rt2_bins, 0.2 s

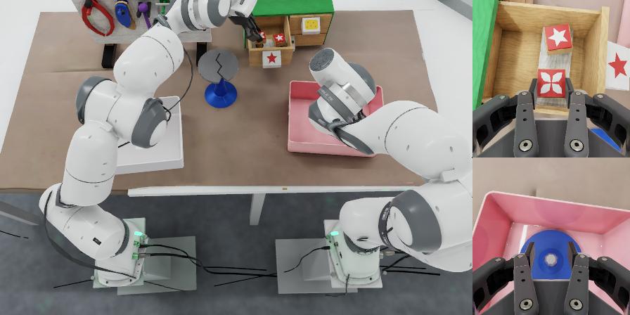R 377 -418 120, 4 -58 -82, -100 -7 1, 46. L 658 -83 169, 7 -50 -86, -99 -15 0, 37. Camera -192 -12 1110, 38 1 -92, 0 -100 -1

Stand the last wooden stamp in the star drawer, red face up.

0 128 128 128 128 128 128 121 128 128 125 128 128 128 255
